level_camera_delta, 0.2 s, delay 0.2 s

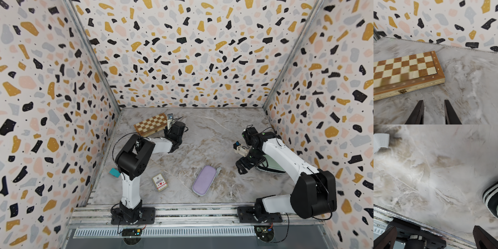R 323 755 344, 0 100 -7, 86 3 52, 94. L -96 753 622, -28 37 88, 95 0 31, 25. Camera 870, 1 77 64, 100 -1 0

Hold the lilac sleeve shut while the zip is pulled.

R452495496507535500501 L500500500500500500501
